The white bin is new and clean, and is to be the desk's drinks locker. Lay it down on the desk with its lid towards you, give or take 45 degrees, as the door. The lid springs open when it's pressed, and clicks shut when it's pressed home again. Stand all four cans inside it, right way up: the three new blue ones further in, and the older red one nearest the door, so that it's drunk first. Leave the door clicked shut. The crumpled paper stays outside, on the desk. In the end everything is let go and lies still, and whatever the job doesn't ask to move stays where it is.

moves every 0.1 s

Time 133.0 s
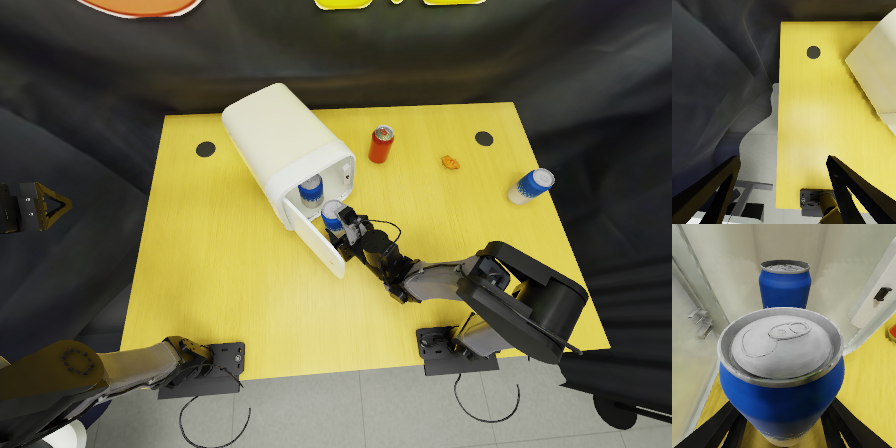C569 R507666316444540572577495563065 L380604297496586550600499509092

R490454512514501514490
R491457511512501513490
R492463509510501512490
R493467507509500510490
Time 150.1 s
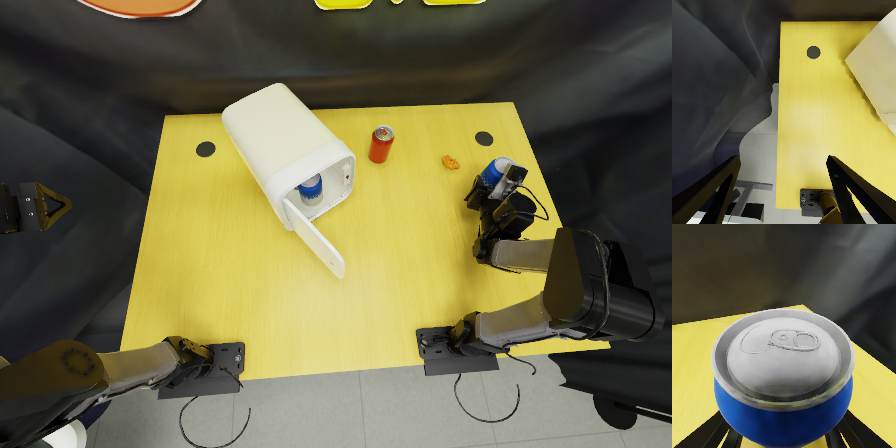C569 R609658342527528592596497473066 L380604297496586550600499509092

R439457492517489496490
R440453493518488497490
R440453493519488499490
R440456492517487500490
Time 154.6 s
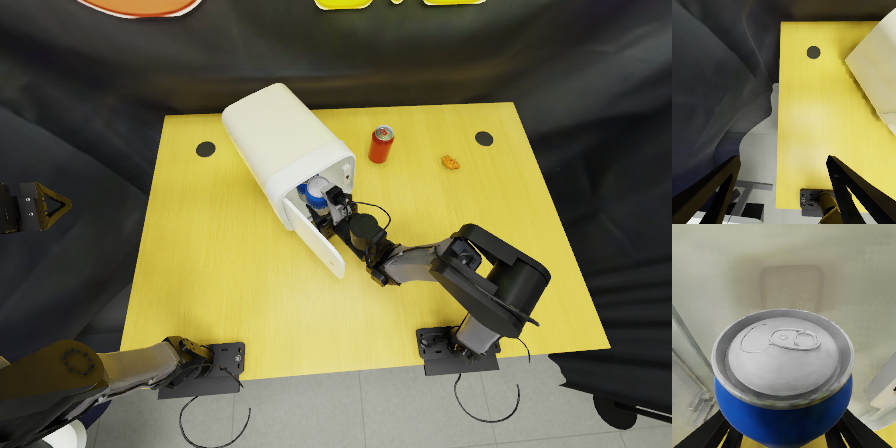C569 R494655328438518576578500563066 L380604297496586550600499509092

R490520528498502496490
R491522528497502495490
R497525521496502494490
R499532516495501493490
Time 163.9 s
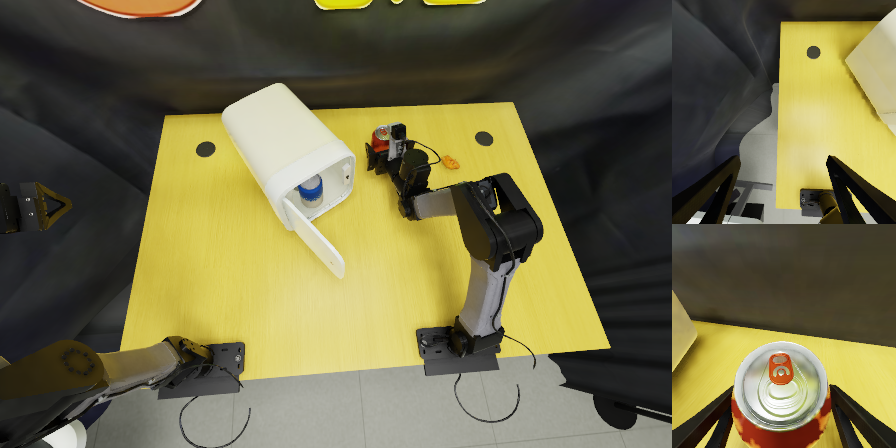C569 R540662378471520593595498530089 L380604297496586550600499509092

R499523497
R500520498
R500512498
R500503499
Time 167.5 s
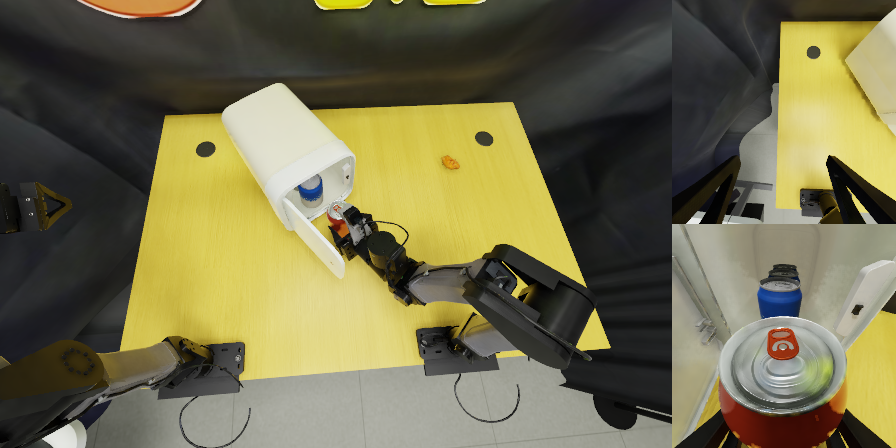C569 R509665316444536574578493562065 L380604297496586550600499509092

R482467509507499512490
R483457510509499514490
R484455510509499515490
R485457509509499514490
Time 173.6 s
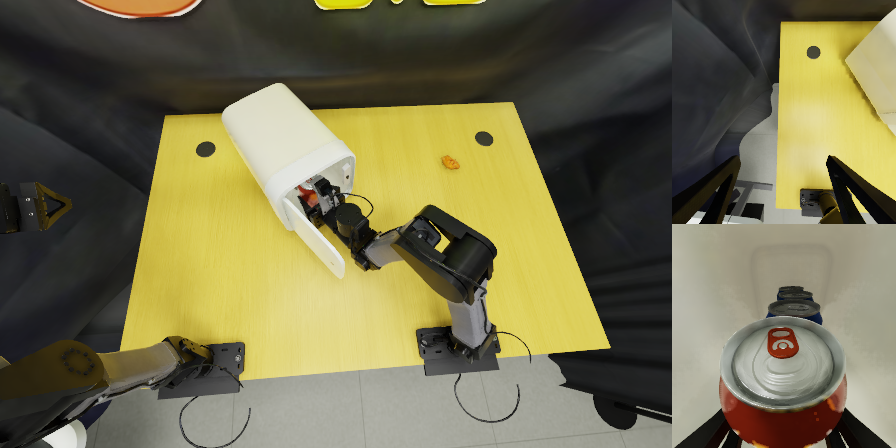C569 R488664338438518576578499563065 L380604297496586550600499509092

R505512500497501496516 L508502501501501501500
R505511500497501496516 L517503503502503502500
R504510499497501497512 L532507503503506502500
R497502494 L542506503505507504500
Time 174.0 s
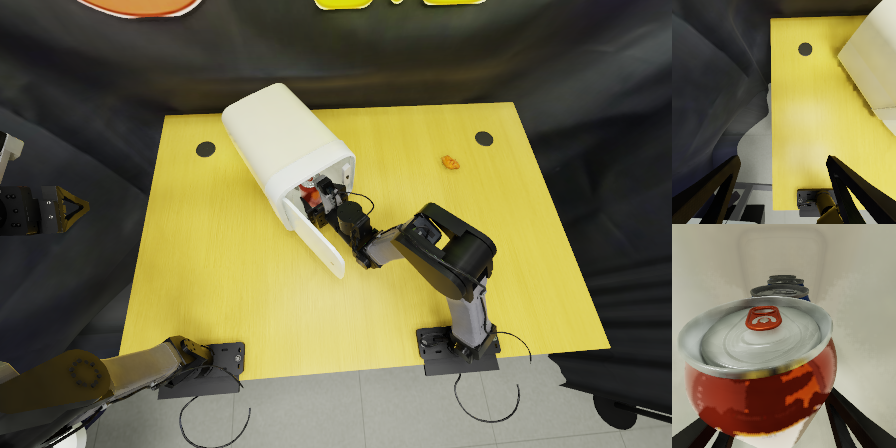C569 R491668340442523578580498560079 L387607298501587550600498503092

R496492490499498500500 L550508502508508504482
R498486488498498499500 L553511502509509504482
R505476481498498499500 L555513503511510503474
R510462474499497501500 L556515505512510502482
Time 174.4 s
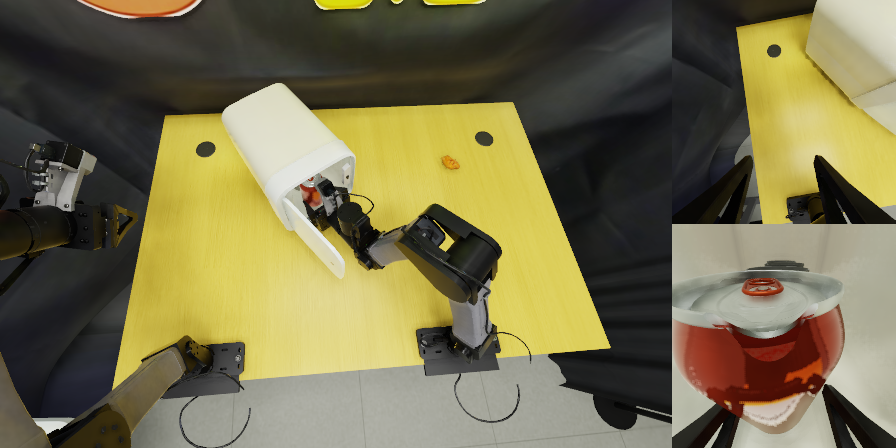C569 R494670337443530577580496560080 L409613296508584554599499486062

R514456468501497503500 L557515504514511500474
R515459465502496504500 L558514504516512498482
R517472461499495502500 L558511503517512497474
R517480458497494500500 L559509504518512495482
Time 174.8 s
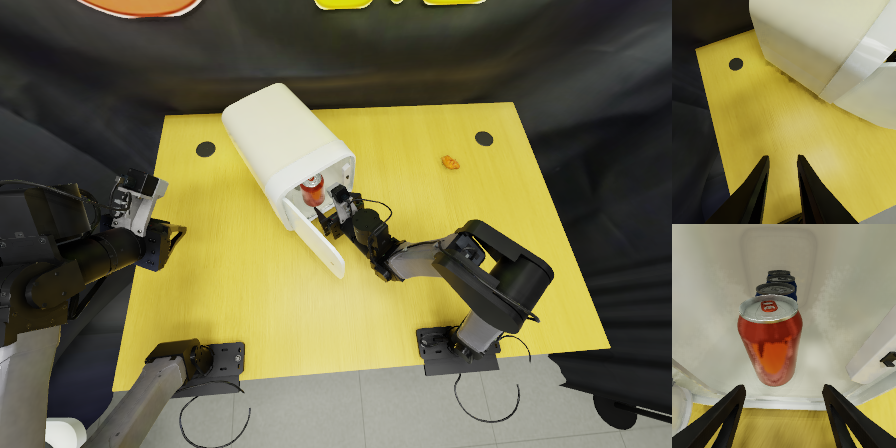C569 R503663329444532576580496560080 L432621294523577559594499466027

R518478460495490500495 L557509505519512494477
R519475463494487501495 L555509506520512492485
R521474475494482503487 L555508506520511491486
R523477486495479503489 L556504506521511490493
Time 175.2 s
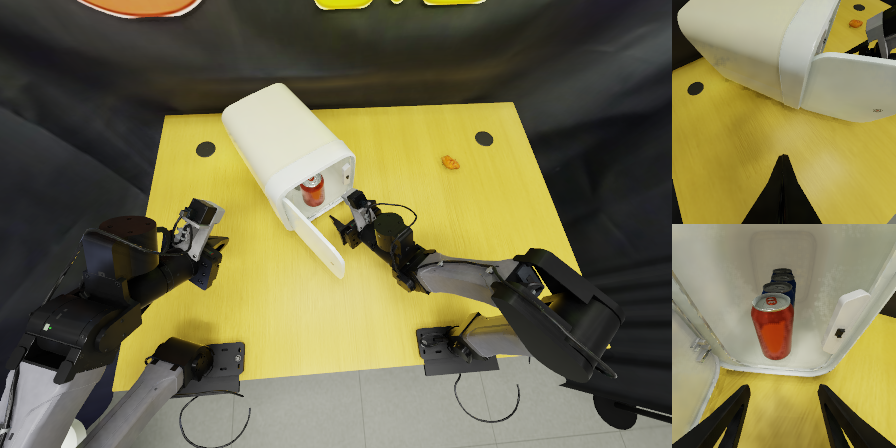C569 R512657323440537571576498565068 L452629290541568561584499446000

R522483494496476503483 L557501503522511488500
R517485493496474502488 L556499501522510486500
R512483495498472504482 L555497497521509484500
R507475501501471506487 L555494494521509482500
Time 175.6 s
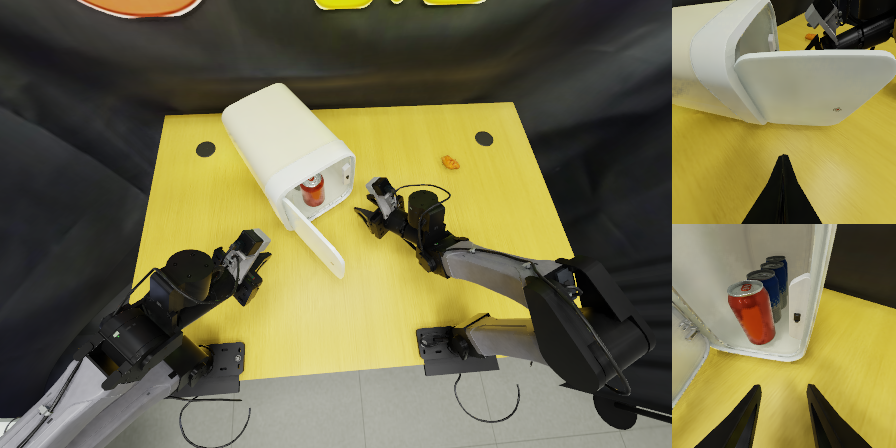C569 R525657327433543560567503574045 L472637284559556558570500429000

R505469511505470509479 L551493492519507481500
R504474516506469510485 L547492491517506480500
R503486520504469510478 L541492493514504480500
R502491521503469510485 L537494494511503481500
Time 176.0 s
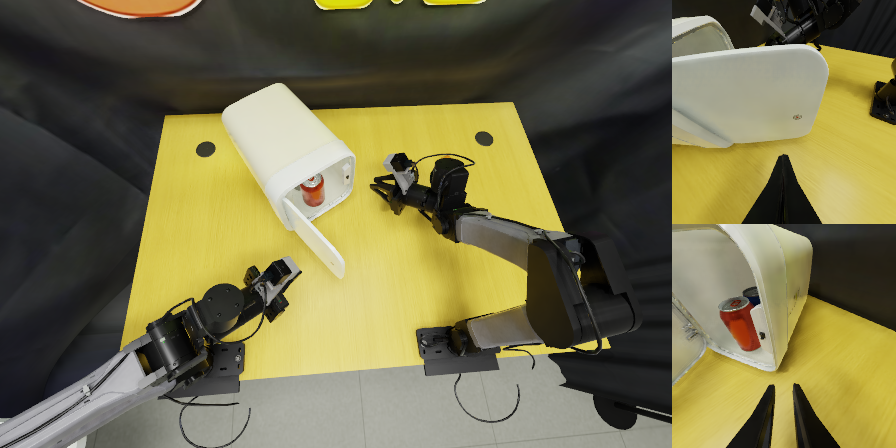C569 R531654341420537548552504585016 L487643277573543554559500419000

R494489522505472509487 L530498498508502484500
R488486522507474508493 L524501500507501486500
R472487515506478506492 L516503505505498490500
R461489510505481505500 L511503506504498492500
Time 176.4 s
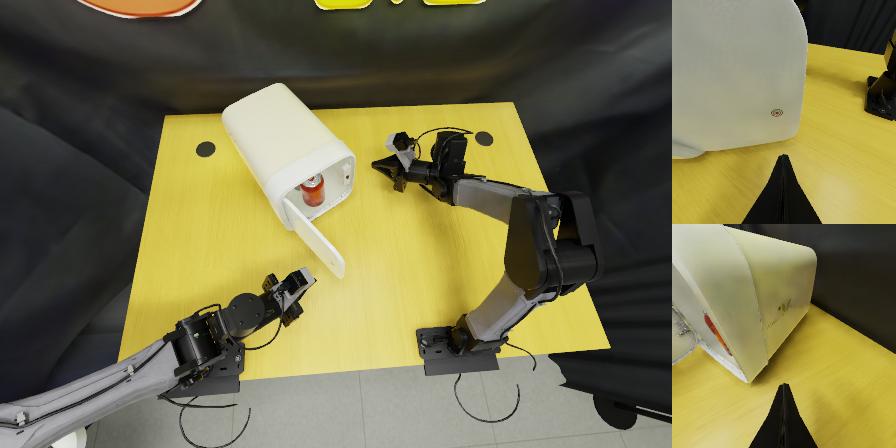C569 R530653354413533536538500593000 L493652274576541550555499417000

R456491502503485505500 L507495507504497493500
R451492497502487504500 L504490507504497493500
R455492493501489504500 L502487506504497493500
R461490496501492504500 L501489505503497494500
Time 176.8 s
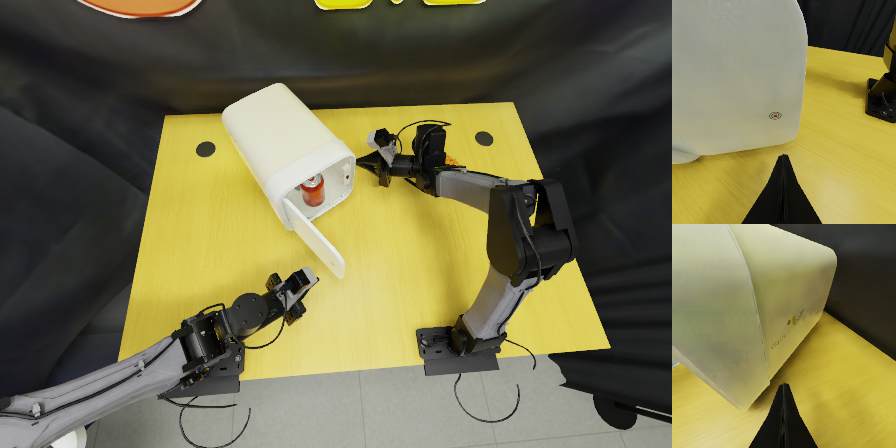C569 R519654356410532528529498596000 L495652275577539550555499416000

R467489497500494505500 L501491505503497495500
R468489497500495505500 L500492505502497495500
R475489497500496505500 L500493504502497496500
R481488497501496504500 L500496503501498497500
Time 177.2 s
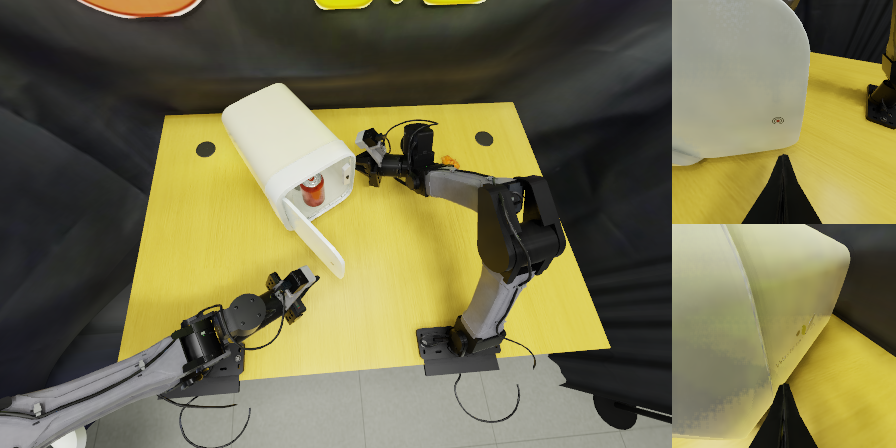C569 R513655356409532526528500596000 L495650276578535552557498418000

R487486497502497504500 L500498502
R488486497502497504500
R488487496502496504500
R488486496502496504500
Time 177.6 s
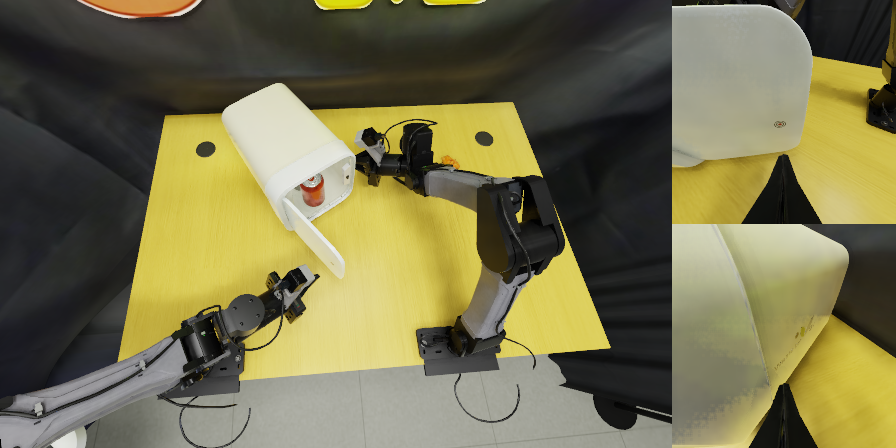C569 R512655356409532527528500596000 L495649276578534553557498418000

R489487496502496504500
R492489496501496504500
R495492496501497503500
R498495497
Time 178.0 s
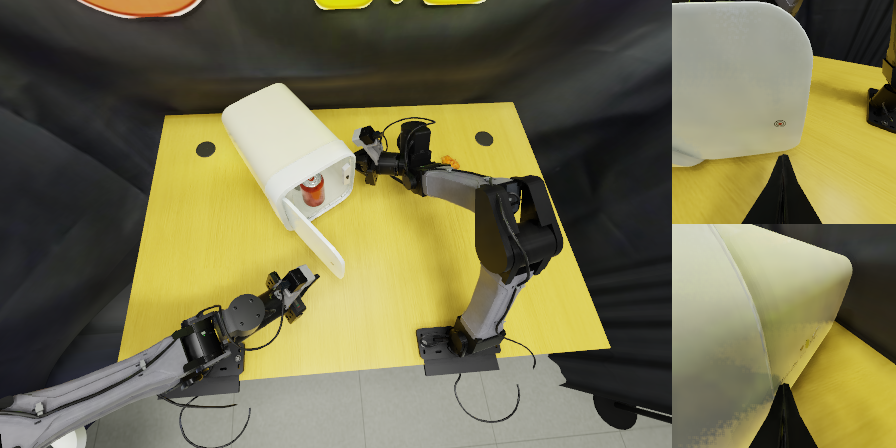C569 R510652356408529525526499597000 L495650276578534553557498418000

R499497498
R499498498
R499499498
R499499498
R499499498
R499499498
R499499498
R499499498
R499499498
R499499498
R499499498
R500499498
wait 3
L509500511500499501500
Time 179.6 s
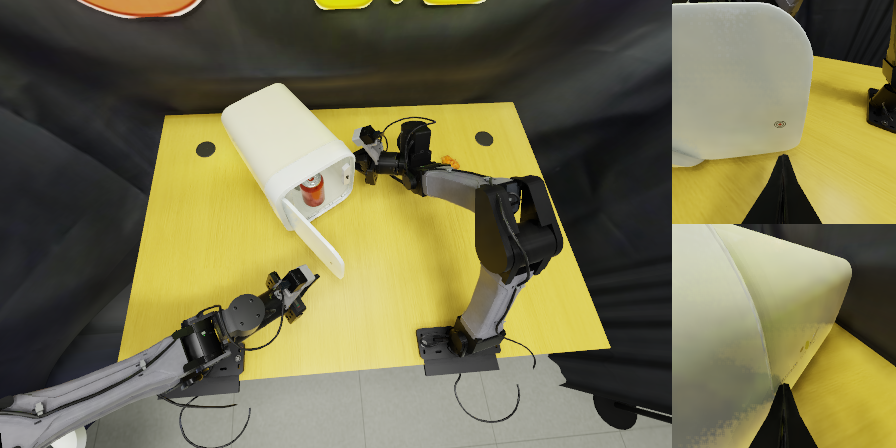C569 R510652355407528525526499597000 L495650276577534553557498418000

L519500522
L523494526
L531478534504495494500
L537465537508492490500
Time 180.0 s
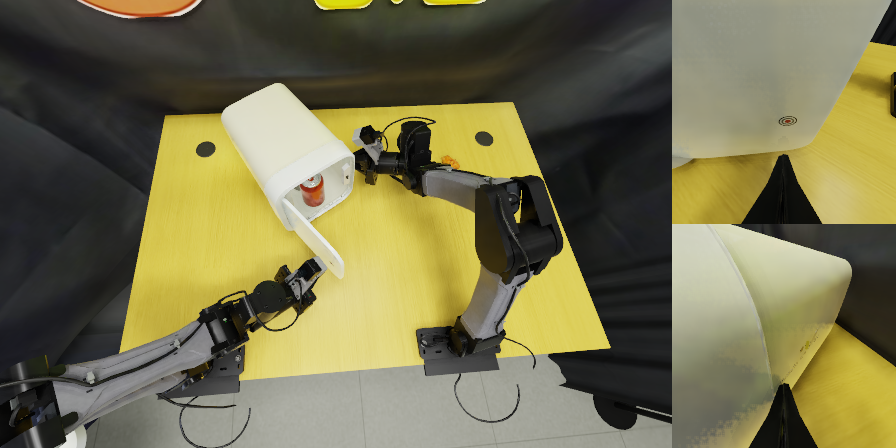C569 R510652355407528525525499597000 L499658282572544553560499420000

L539465540508489490500
L535470544507484491500
L531469549507479491500
L527469546507479491500
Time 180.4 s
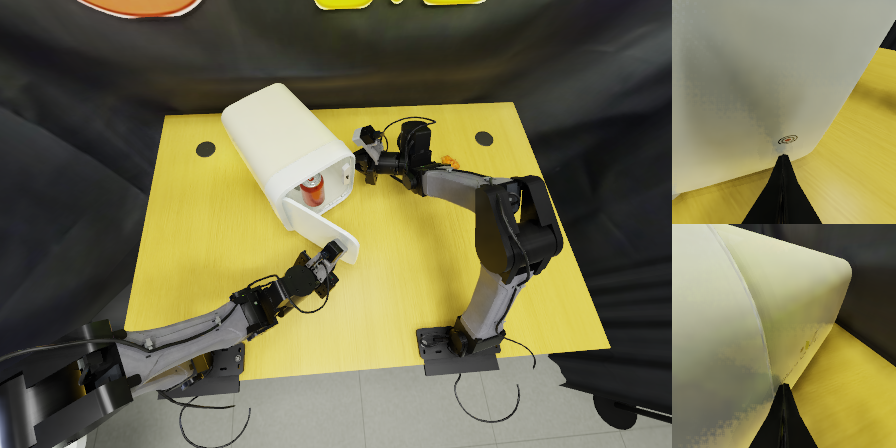C569 R510652355407528525525499597000 L508658292565544562568501427000

L522469549507477491500
L519469552507476491500
L516470550507477491500
L511471551507476492500
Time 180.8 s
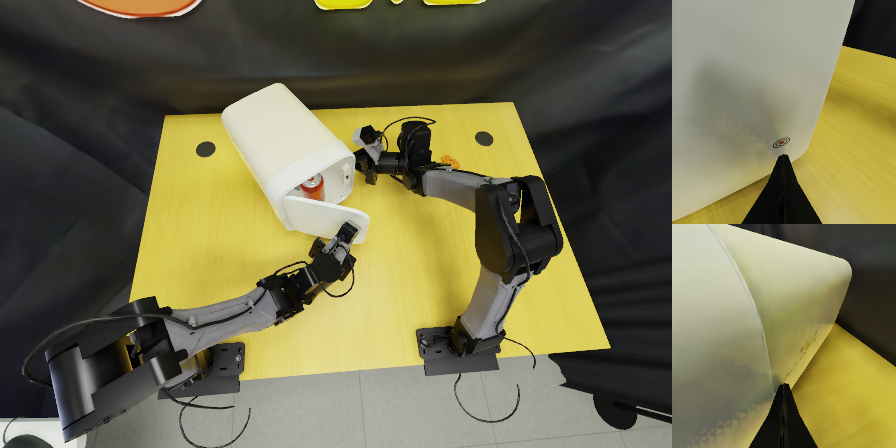C569 R510652355407528525525499597000 L515656303555541573580501440000

L505475554506474494500
L501478552505476495500
L494480556505474496500
L487483558504473497500
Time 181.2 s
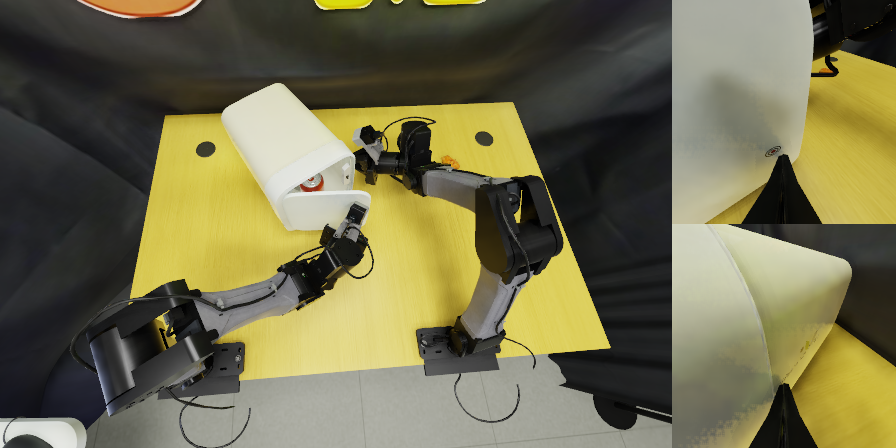C569 R510652355407528525525499597000 L518654314542538582589500454000

L486485553504475497500
L482485551504476498500
L479487547504478498500
L479487541504480499500
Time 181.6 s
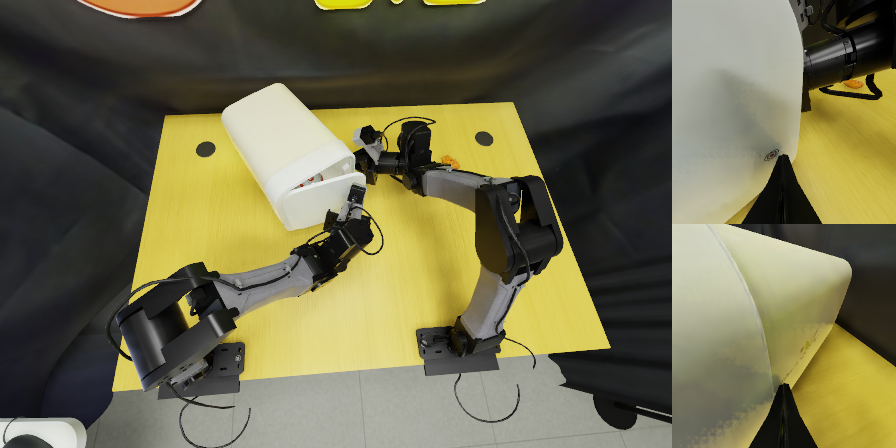C569 R510652355407528525525499597000 L517654325529537588595500469000

L478488536504484499500
L478488533503487499500
L480489529503489499500
L480489529503490500500
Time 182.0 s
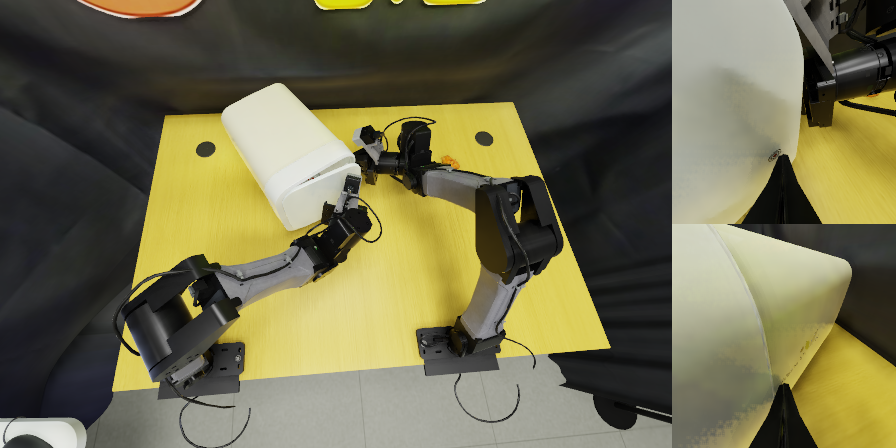C569 R510652355407528525525499597000 L514653330524536590597499474000

L482491527503491500500
L483491526503492500500
L485492523503493500500
L486491523503494500500
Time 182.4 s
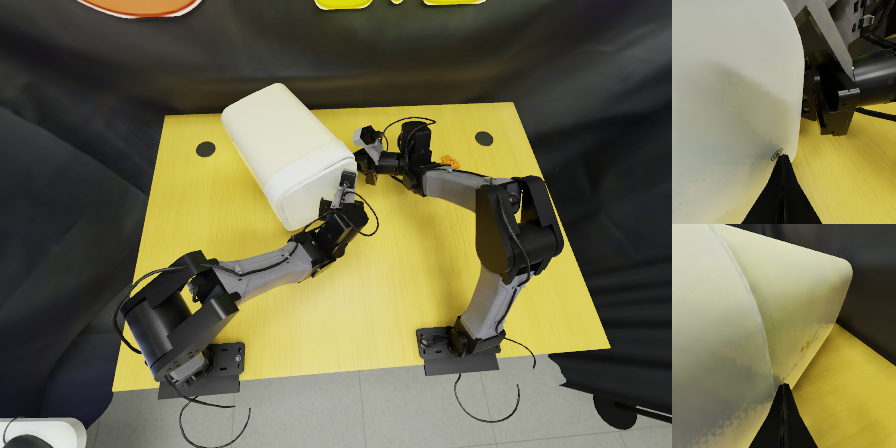C569 R510652355407528524525500597000 L512653333522536591597499477000

L486492524503494500500
L486491525503494500500
L485491526503494500500
L487491523503495501500
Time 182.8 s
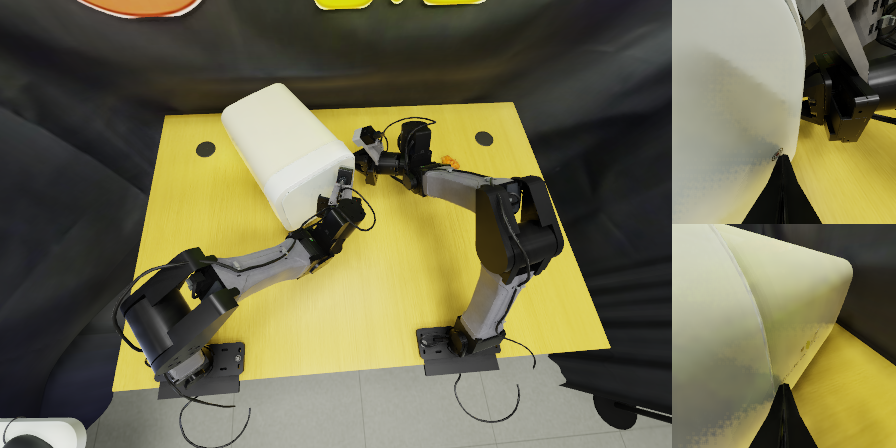C569 R510652355407528524525500597000 L510653335522537590597498477000

L489491520503495501500
L490491518503495501500
L490491518503495501500
L490491518503495501500
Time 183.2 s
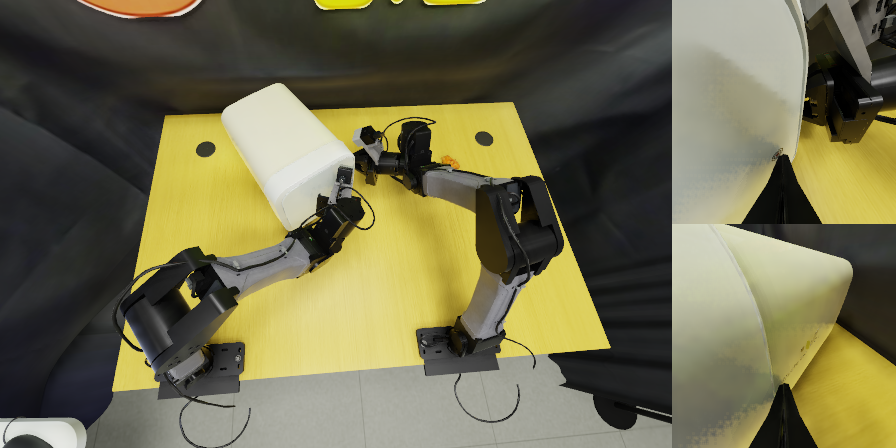C569 R510652355407528524525500597000 L510653335522537590597498477000

L490491518503495501500
L489492517503495501500
L488493514503494501500
L488494511503494501500
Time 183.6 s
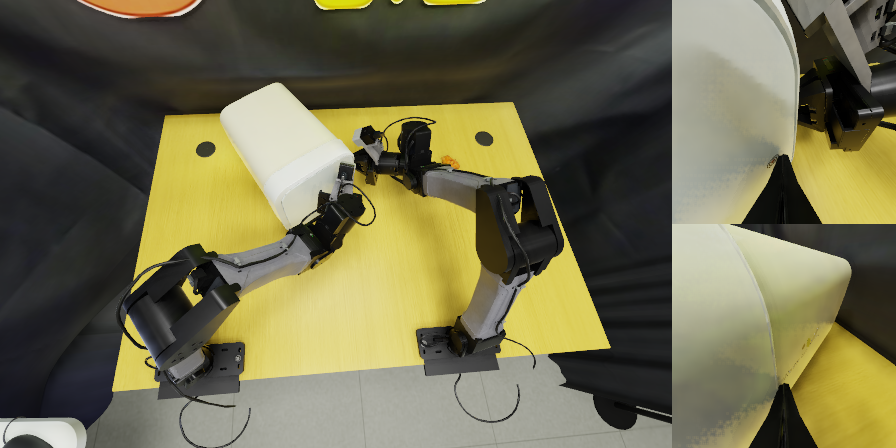C569 R510652355407528524525500597000 L511652337523536590597499476000

L487494510503494501500
R509500501498500500500 L489493500502493502500
R518499501496499499500 L491492491502492503500
R533493504496504497514 L492488475500493503514
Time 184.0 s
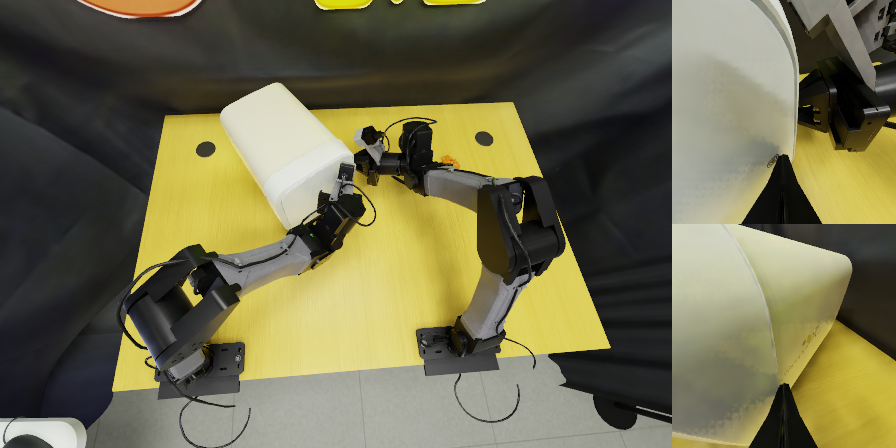C569 R512652354407530523525503597001 L511652337521536591597500477002

R545487508497508495510 L493484459499495504508
R548477507498517490530 L487476445496499504518
R549474505497525486522 L480472436494502503512
R548475500495530483538 L476473432491505503526
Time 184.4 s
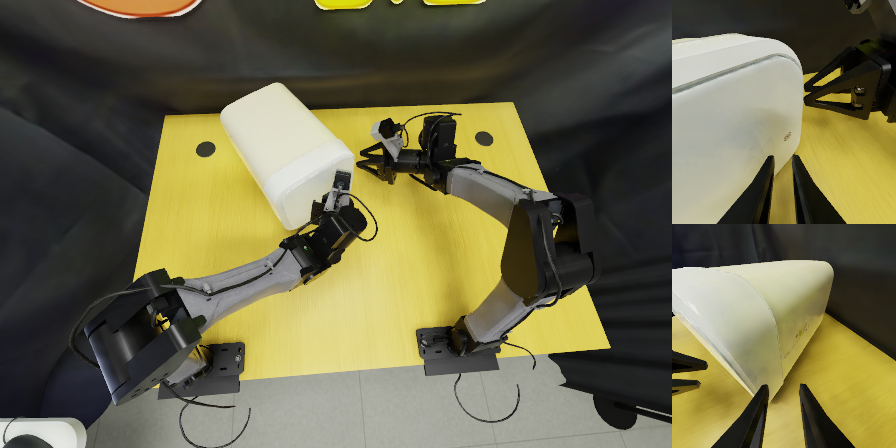C569 R522642351412536530534504594040 L506643326517538591598503481025

R550477500493534481527 L476478430490507504518
R550482502492535482533 L473485430488507505526
R548486503491534483521 L471490430487507506518
R540490506493529487522 L471492433488507506525
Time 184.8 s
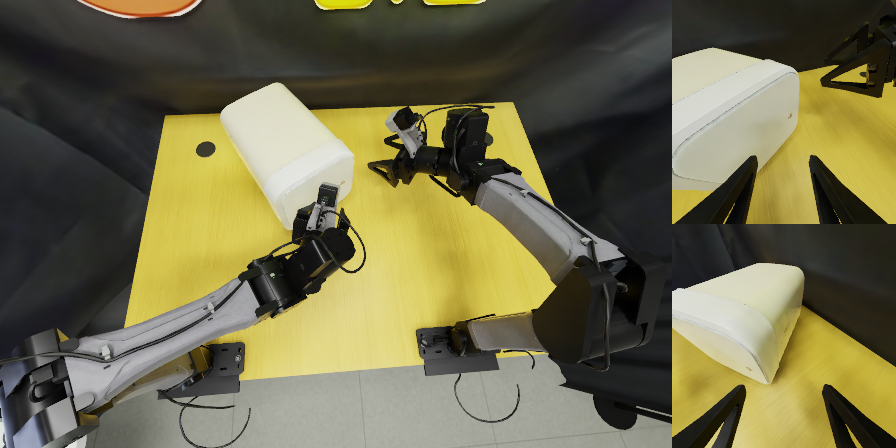C569 R531630346426547548555501584082 L499631309522543588597502475060

R534491509495525490513 L470493435488507507516
R526495513497519493506 L472496440489507506520
R520496516500514495500 L474496445490506506513
R516495517502511496500 L481495454492505503514
